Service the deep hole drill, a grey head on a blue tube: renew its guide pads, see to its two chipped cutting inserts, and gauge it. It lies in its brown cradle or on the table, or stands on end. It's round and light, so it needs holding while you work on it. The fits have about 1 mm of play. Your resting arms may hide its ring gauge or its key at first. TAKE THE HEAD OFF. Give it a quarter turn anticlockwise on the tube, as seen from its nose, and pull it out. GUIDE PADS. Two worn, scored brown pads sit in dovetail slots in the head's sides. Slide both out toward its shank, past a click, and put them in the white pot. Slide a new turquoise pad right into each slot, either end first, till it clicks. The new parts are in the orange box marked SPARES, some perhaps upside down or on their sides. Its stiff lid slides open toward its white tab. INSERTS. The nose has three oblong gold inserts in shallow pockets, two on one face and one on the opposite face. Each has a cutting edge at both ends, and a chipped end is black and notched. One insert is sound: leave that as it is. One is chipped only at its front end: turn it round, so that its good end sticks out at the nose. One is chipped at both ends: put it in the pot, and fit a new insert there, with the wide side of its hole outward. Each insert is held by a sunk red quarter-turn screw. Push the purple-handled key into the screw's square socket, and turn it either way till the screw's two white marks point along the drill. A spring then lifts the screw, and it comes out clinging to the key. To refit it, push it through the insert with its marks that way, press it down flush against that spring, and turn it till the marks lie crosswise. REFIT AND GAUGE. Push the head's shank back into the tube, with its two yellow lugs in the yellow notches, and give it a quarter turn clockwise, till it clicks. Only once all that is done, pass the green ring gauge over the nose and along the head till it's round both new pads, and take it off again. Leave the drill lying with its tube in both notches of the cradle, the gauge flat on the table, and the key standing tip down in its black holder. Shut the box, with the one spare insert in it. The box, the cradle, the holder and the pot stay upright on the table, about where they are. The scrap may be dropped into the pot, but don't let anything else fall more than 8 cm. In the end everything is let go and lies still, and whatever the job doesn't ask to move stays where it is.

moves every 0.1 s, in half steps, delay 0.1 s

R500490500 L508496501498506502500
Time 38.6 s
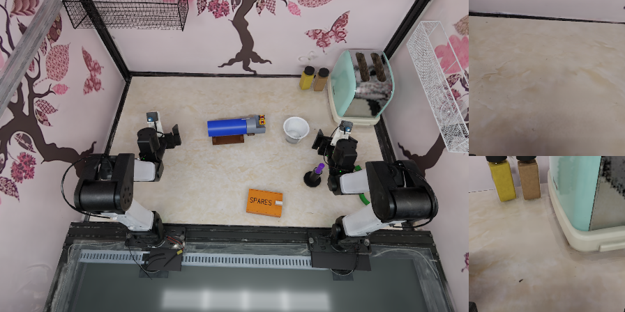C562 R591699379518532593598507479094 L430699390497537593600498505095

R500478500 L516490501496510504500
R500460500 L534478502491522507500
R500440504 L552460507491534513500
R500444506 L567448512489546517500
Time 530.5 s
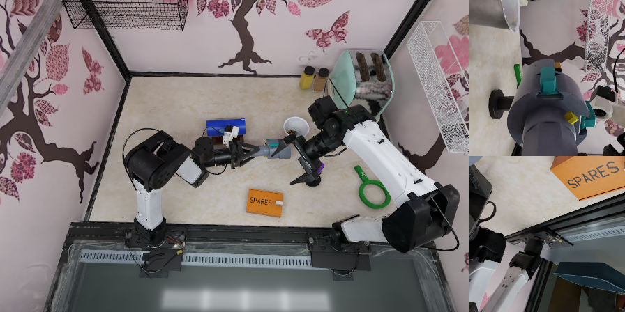C562 R534668329432570479554529421094 L518689357598504520505400494034

R464430530481498545500 L437448456526496496490
R471448520484500537500 L456458467522498495490
R466434530481502543500 L446446462526498494490
R457414543479502549500 L431440453530496494490
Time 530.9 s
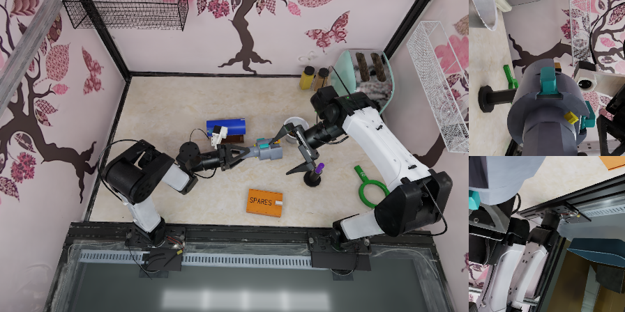C562 R531660334422558476549532419094 L510681351598499522502401484034

R446394567478504557500 L413424444536492494490
R441390570476504559500 L415406444542492495490
R450412555477504549500 L435416460540494497490
R461434544477504539500 L452440475530494502490
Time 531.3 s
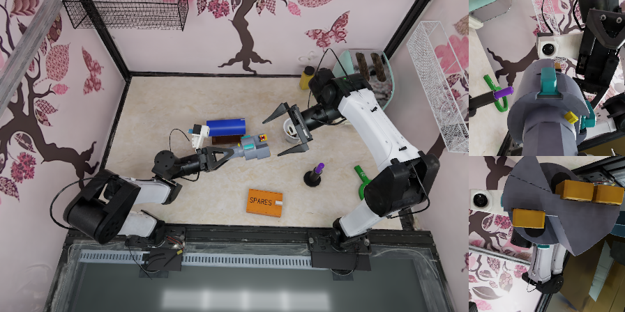C562 R524647344412539475541538417094 L496664342596486524496408462034

R470456534478502531500 L467468490518494505490
R478470527482502523500 L482500501501494508490
R483482519487500519500 L489496511502494506490
R487488511489500515500 L495490518504494504490
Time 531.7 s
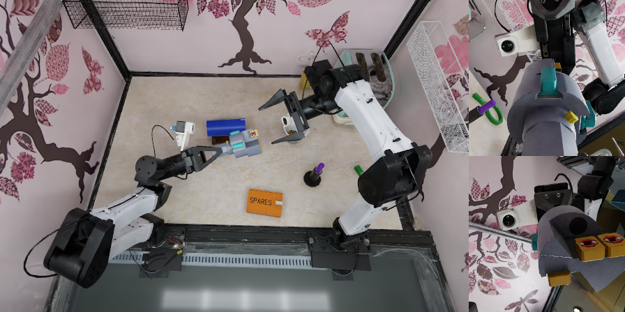C562 R521641349408529474535536414094 L490654338595480524495416446034

R489490509493500514500 L495480522506492502490
R489492509493500514500 L495470520510492501490
R489492509493500514500 L497468518510492501490
R491494507493498512500 L497476520508492501490
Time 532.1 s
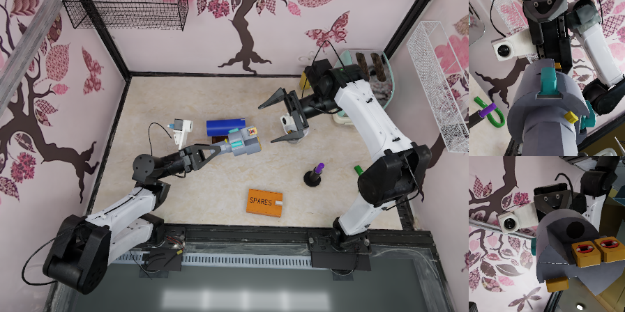C562 R521640349407527475534536413094 L489650338595479524496418443034

R494498502495498508500 L499484522504492500490
R498500494 L498486524504492500490
R501494486 L500484524504492500490
R503494484 L500480526506492500490
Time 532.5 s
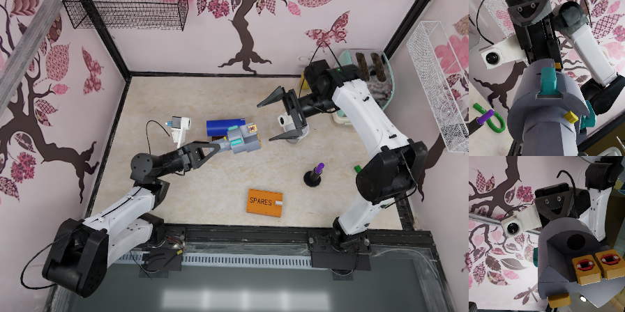C562 R520640350406523474533534412094 L489647338595478524496421439034

R503496482 L500482526504492500490
R503494482 L500490524502492500490
R503492484 L498498524498494500490
R503490484 L499502522496494502490
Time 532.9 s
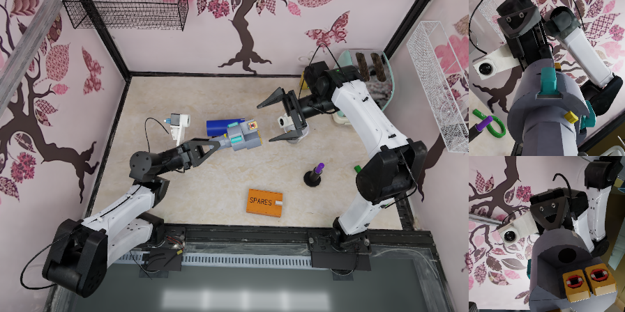C562 R520640350406522473533532411094 L489645339594476523496423436034

R503488484 L499500522496494502490
R503488484 L501500520496494500490
R503490486 L501500518498494500490
R503494490 L499502516
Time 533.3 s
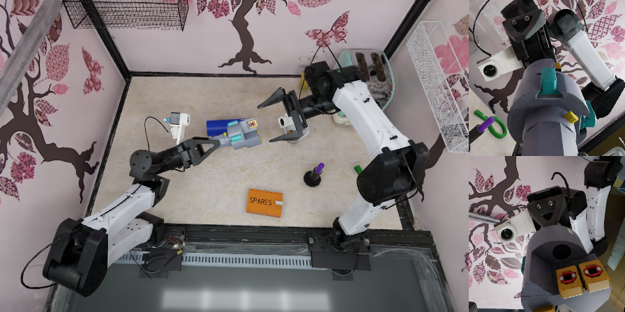C562 R520639349406522474533534412094 L489645340594477524497423437034

R500500496 L499500512
L497496508
L498498504
hold
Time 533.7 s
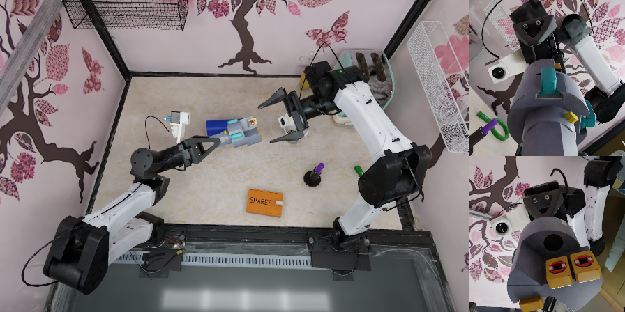C562 R520639348406522474533536413094 L489645341594477526498422437034

hold
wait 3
R498502500
R496500498
R490500495500502502500
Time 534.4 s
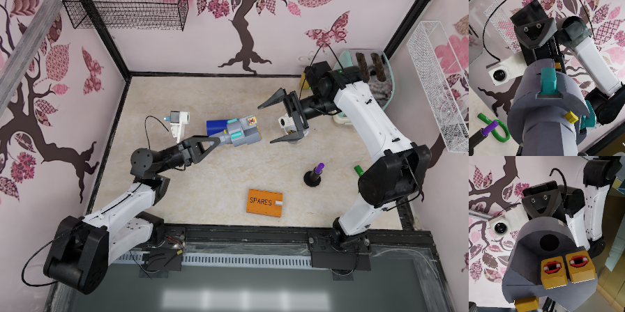C562 R520639348406522473533535412094 L489645342594477527499422437034

R486496493
R477490490504502504500
R470484494508502505500
R462490498506504504500
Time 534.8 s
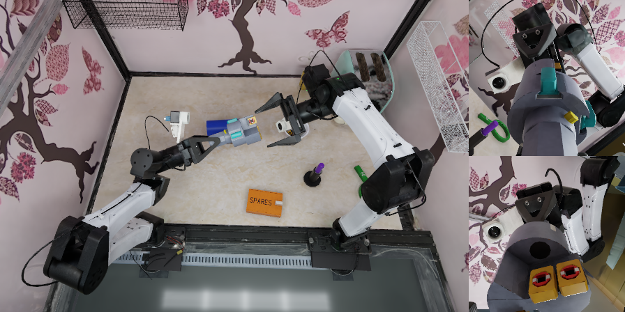C562 R518640345406522472534533412094 L489645342594477527499422437034

R460496503506506502500
R465498508506504500500
R462498505
R471498510506504498500
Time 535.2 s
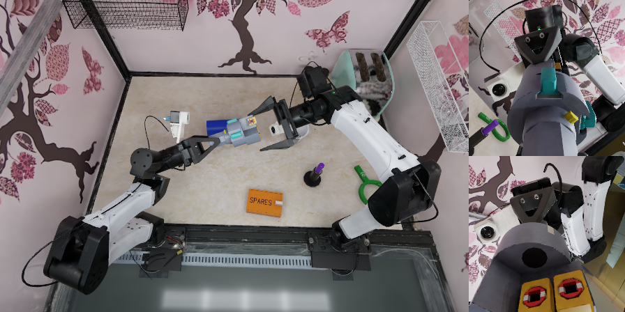C562 R513640343406520472534534412094 L489645342594477526499423437034

R477502513506508498500
R483498513506508500500
R483492511508508501500
R481490511510506501500
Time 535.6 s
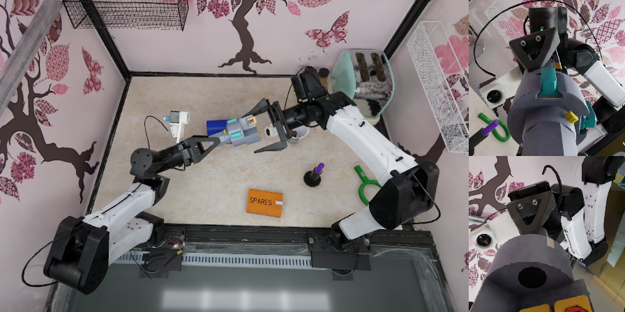C562 R509642343406521472534532411094 L489645342594477527499422437034

R483492511510506501500
R487492511510506501500
R491494511508506501500
R493490510508506501500
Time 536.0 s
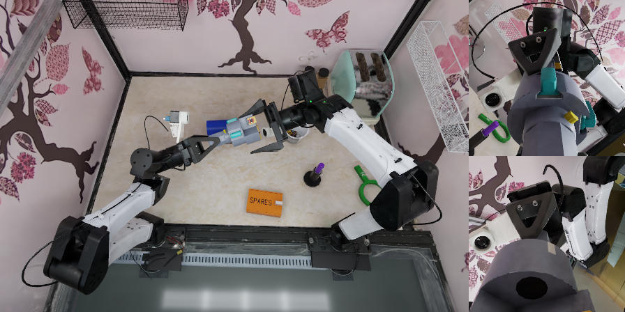C562 R507642342406521472534532411094 L489645342593477527499422437034

R495488508508504501500
R497488508508504501500
R497488510510504501500
R497488510510504501500
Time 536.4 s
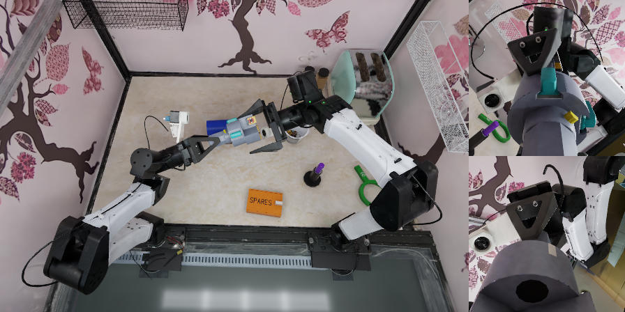C562 R507642342406521472534532411094 L489645342593477527499422437034

R497488510510504501500
R497488508508504503500
R497488508508504503500
R500488504506502502500
R500494502
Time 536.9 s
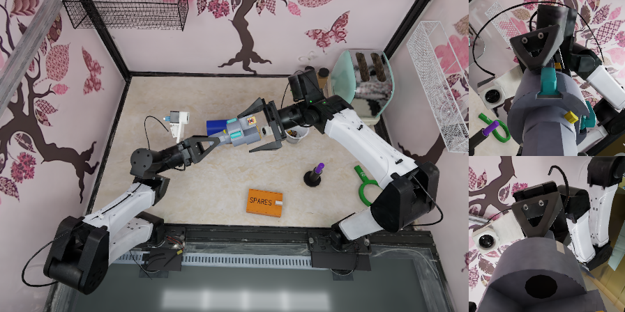C562 R506641343406521474532535412094 L489645342593477527499422437034

hold
hold
R500500502500500500460
R500500502500500500460
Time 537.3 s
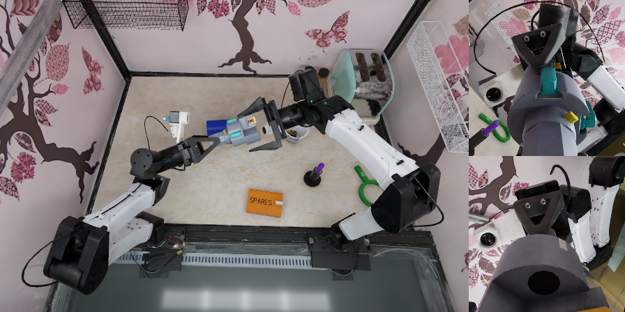C562 R506641343406521474532535412085 L489645342594477527499422437034

R500500500500500500460
R500500500498500500460
R500500500498500500460
R500500500498500500460
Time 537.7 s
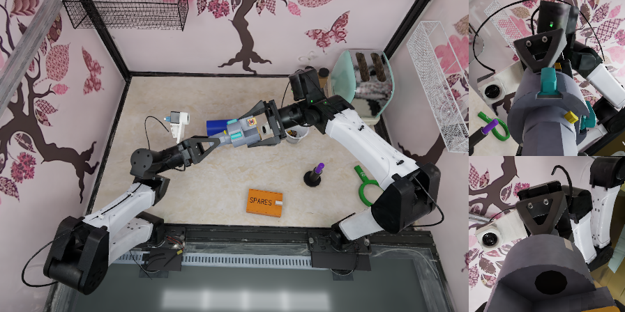C562 R506641343406521475532536412073 L489645341594477526499422437034

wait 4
L500498502500500500540
L500498502500500500540
L502500502498500500540
L504510500494504504523
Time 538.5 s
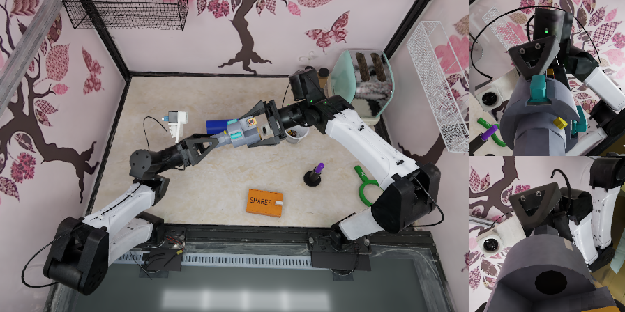C562 R506641344406522475531534411073 L489643342593474527498424435074

L506514500492504505518
L506514500492504505508
L506514498494506506500
L504510500496504504500
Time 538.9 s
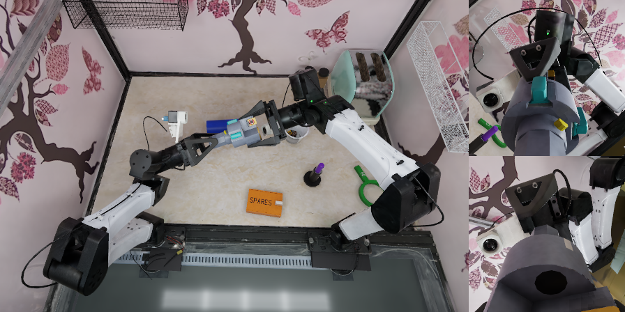C562 R507641344406522475531534411073 L489644342593475528499423436094

L502508498
L496508498
L488508497
L472510492
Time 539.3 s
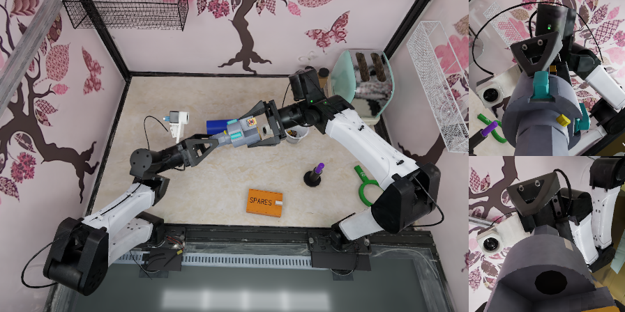C562 R507641344406522475531534411073 L489645342594477527499423437094

L459514487
L459508489504504504500
L466500494507510511500
L485482513515514521500
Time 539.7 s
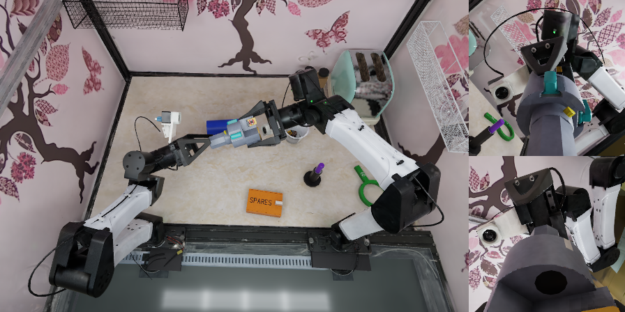C562 R507641343406522475531534411073 L483646343593478528501422437094

L500468530520518531500
L509470543526520538500
L513492553523520542500
L512524559517518545500
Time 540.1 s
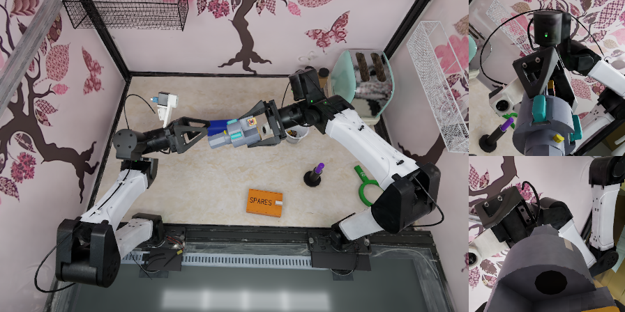C562 R506641343406521475532535412073 L482636348597488519506433426094

L512540561513516547500
L510556559515516547500
L510570559515516549500
L510584561517518551500
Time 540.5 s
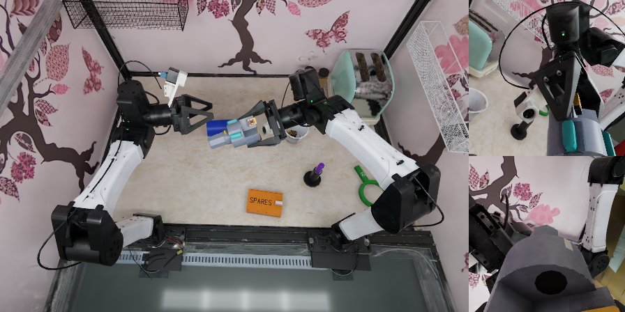C562 R506641343406521475532535412073 L485634359599505513513445418094

L510592557521522553500
L511604553522522556500
L509612543522522558500
L505592512513518543500
